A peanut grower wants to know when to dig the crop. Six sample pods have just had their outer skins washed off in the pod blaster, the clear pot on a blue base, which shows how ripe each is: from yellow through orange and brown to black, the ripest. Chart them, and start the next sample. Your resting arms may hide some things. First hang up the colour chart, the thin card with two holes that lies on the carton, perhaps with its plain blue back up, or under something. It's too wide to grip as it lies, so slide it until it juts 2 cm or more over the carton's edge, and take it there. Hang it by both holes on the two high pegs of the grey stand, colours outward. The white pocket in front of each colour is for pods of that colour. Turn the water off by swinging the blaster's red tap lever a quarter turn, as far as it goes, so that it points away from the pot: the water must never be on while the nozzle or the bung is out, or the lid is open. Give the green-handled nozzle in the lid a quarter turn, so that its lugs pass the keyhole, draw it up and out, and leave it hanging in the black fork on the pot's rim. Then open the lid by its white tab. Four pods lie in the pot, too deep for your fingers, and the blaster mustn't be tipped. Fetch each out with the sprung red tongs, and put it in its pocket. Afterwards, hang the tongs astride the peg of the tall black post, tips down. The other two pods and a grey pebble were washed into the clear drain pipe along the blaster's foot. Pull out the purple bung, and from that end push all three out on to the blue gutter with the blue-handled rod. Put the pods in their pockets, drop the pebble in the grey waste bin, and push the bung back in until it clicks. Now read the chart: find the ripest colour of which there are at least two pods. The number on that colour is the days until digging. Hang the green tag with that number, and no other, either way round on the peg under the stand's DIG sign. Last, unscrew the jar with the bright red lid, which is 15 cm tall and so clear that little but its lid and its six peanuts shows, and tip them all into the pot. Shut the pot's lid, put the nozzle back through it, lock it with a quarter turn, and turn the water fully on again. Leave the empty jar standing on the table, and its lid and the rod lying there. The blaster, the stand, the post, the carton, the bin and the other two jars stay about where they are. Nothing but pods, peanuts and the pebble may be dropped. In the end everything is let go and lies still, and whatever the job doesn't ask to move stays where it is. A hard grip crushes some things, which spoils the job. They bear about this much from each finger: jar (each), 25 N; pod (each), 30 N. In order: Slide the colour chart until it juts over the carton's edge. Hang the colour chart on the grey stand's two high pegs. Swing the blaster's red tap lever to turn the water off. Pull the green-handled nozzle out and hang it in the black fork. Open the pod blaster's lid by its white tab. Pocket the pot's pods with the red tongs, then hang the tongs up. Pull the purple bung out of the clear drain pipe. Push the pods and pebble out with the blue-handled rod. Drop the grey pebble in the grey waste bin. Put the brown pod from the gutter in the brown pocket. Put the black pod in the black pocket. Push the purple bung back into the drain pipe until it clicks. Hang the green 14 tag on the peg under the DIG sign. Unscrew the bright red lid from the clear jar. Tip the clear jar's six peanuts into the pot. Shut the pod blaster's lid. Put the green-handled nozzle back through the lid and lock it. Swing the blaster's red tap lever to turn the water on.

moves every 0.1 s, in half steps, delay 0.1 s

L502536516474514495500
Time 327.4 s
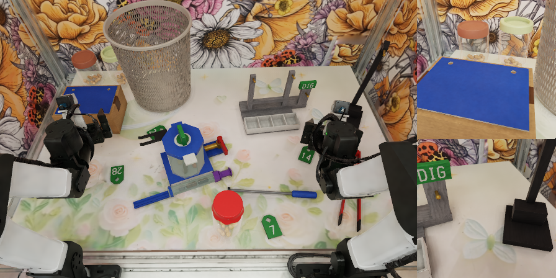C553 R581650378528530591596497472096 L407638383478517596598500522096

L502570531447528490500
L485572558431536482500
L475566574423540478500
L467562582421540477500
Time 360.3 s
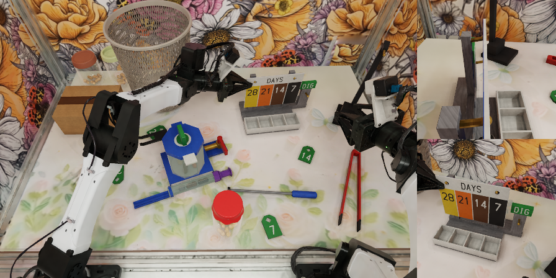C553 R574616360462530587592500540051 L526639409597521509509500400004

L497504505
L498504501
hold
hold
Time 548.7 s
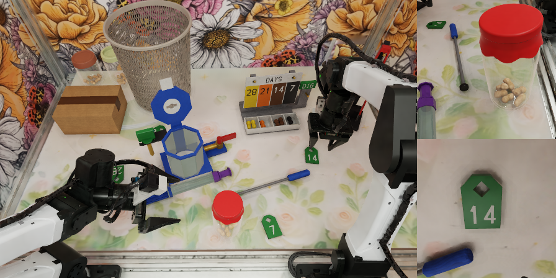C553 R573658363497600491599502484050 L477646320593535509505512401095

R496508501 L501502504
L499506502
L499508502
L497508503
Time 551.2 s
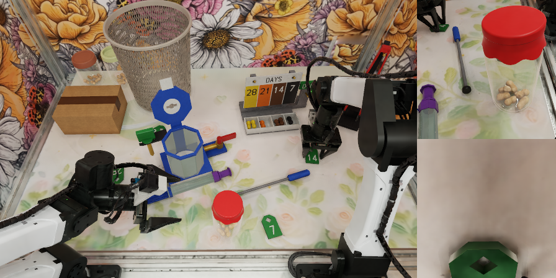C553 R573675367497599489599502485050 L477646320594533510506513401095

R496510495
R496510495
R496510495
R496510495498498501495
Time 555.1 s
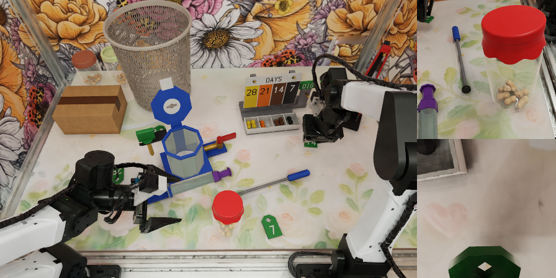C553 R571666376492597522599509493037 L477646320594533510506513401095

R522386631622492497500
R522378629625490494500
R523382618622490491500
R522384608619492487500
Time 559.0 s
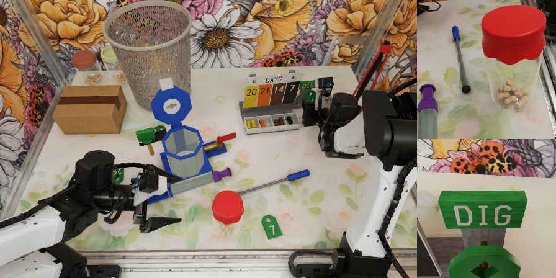C553 R575659411488531594599502512037 L477646320594533510506513401095

R499524496
R499516498
R499506498
hold
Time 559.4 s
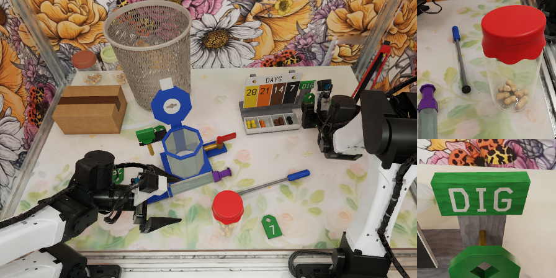C553 R576662410488533594599503511037 L477646320594533510506513401095

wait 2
R497502503
R495502505502498499500
R496502509
R496502514
R494498516
R493496521
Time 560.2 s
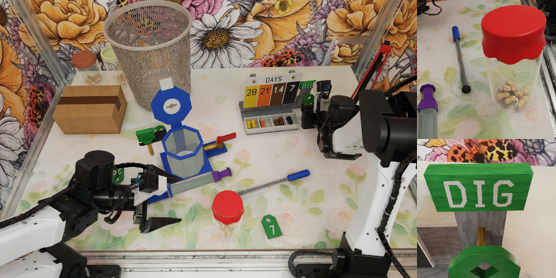C553 R576663411488534593599503511037 L477646320594533510506513401095

R494500523
R494504523504496499500
R496504514
R496502507
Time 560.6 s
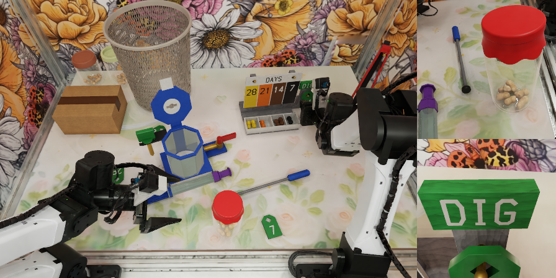C553 R575663415488533594599502512037 L477646320594533510506513401095

R497496503
R497496503
R497496503
R497496503
R497496503
R497496503
R498496501
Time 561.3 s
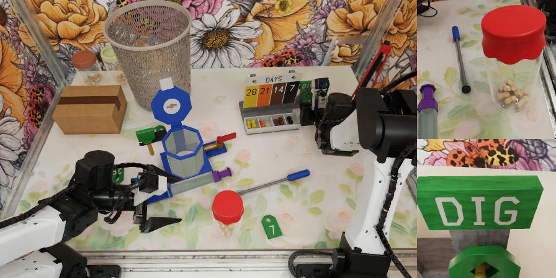C553 R575664415488533594599502512037 L477646320594533510506513401095

R498496501
R498496501
hold
hold
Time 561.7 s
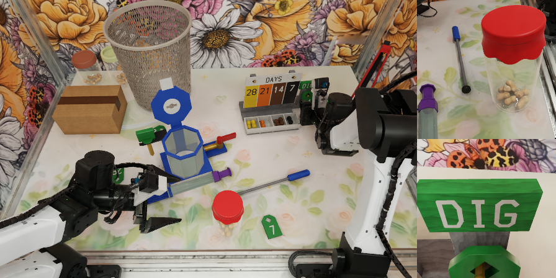C553 R575663415488532594599502512037 L477646320594533510506513401095

hold
R498498501500500500514
R498498501500500500513
R498498501500500500508
hold
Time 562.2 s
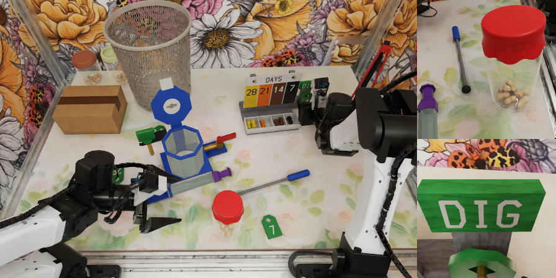C553 R575663415487532594599502513050 L477646320594533510506513401095

R500500500
hold
R505498474493502504500
R508496448487502506500
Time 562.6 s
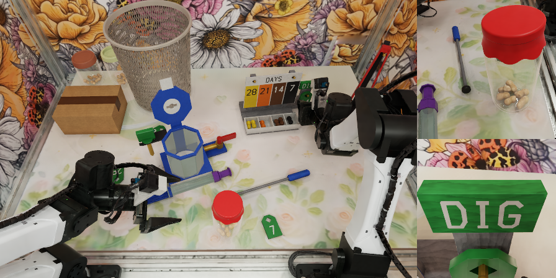C553 R575663415487532594599502513050 L477646320594533510506513401095

R488502406466504520500
R468502378452504534500
R442498361435508550500
R421504346421510558500
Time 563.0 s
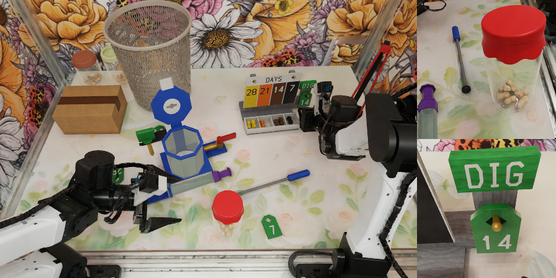C553 R573661403485542589599511511050 L477646320594533510506513401095

R410510334413512560500
R413516323408516555500
R422520318405524546509
R428520317405530537509
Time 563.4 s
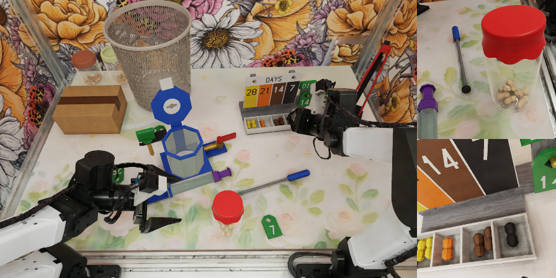C553 R558653385473561575593538503051 L477646320594533510506513401095

R430504325408536526515
R438488332413542514510
R444480339416544505515
R449480340419548500510
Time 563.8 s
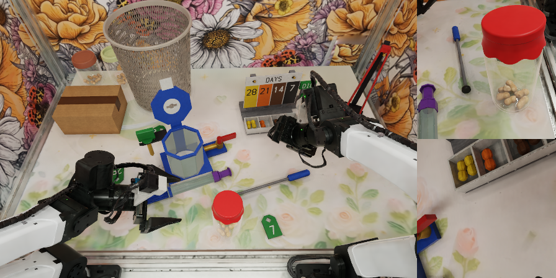C553 R541648363467579551585548480070 L477646320594533510506513401095

R455480342423550493513
R460478345429552485508
R464474350437554474507
R466474358443552466500
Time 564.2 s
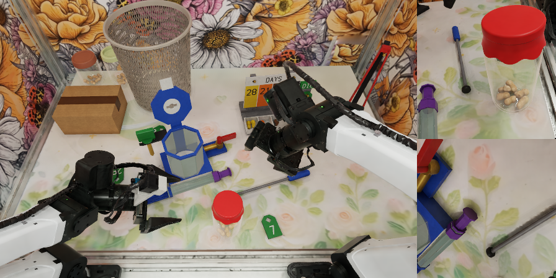C553 R525641343470591528580540456085 L477646320594533510506513401095

R471482369451548460500
R478484379458544456500
R488484397467538457500
R493484415472532460500
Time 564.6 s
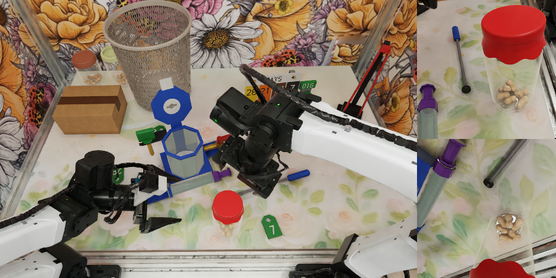C553 R510635324481598511577521440087 L477646320594533510506513401095

R499488438480524466500
R501490452486516471500
R516496468491512476500
R529500479494510479500
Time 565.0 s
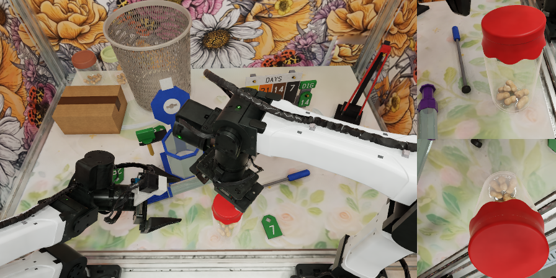C553 R502632316489599504575511435087 L477646320594533510506513401095

R540504489495508481500
R541504491496506480500
R539504491497506482500
R538504494497506482500
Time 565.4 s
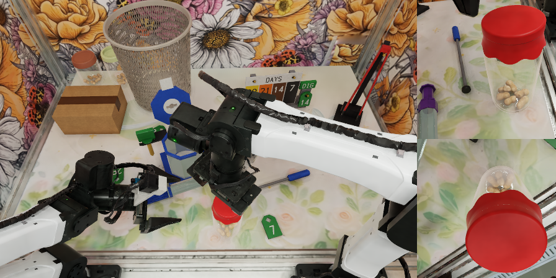C553 R501632315491600503574509433087 L477646320594533510506513401095

R534504495498504484500
R528504496499502488500
R518502499500502492500
R511502501
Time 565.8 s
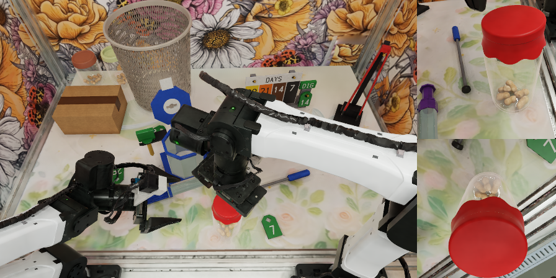C553 R505632314496600502573504432087 L477646320594533510506513401095

R506502500
hold
hold
hold
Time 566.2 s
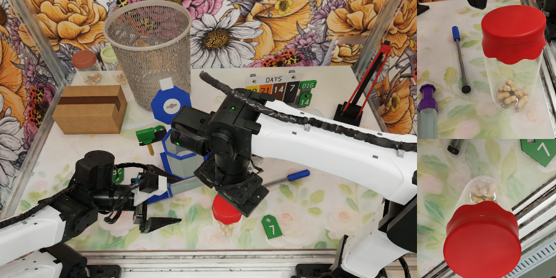C553 R506632314498600502573503431087 L477646320594533510506513401095

R491520507501500504500
R484538511502500508500
R484550511502500508500
R482546509505500509500
R484536509505500509500
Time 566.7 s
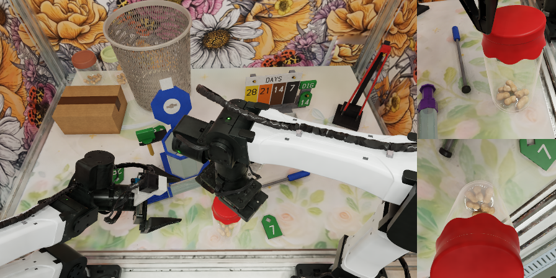C553 R506638313500600501573501431087 L477646320594533510506513401095

R487532506502500508500
R491516505502500506500
R493506504
R491498505
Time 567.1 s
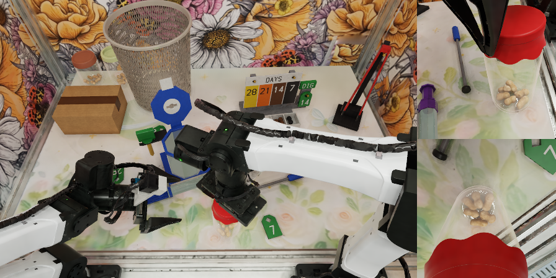C553 R506644313500600501573500431087 L477646320594533510506513401095

R493498504
R492498502501500504495
R494496502501500504495
R494496502501500504494
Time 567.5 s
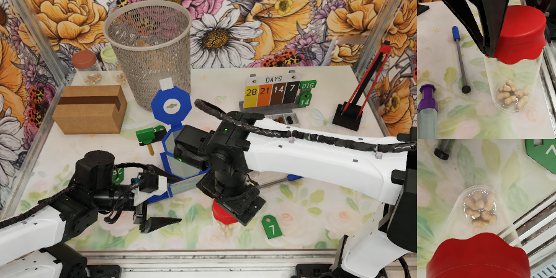C553 R506644313500600501573501431084 L477646320594533510506513401095

R494496502501500504494
R494498502501500504494
R496496501501500504494
R498498501501500502494
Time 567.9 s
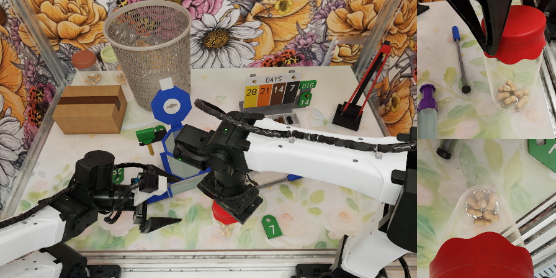C553 R506644314499600502573502431076 L477646320594533510506513401095

R500498500501500502495
hold
hold
hold
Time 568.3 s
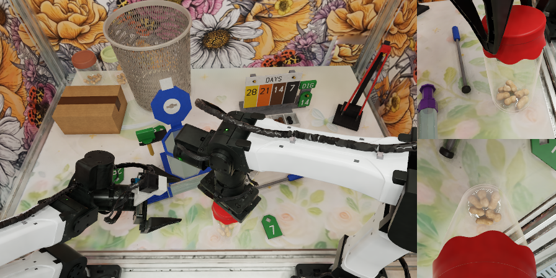C553 R505643314498600502573503431070 L477646320594533510506513401095

hold
R500500500500500500495
R500500500500500500495
hold
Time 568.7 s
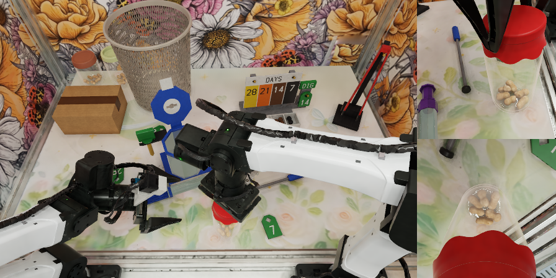C553 R505643314498600502573503431068 L477646320594533510506513401095

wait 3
R500500500500500500495
R500500500500500500495
R500500500500500500495
R500500500500500500507
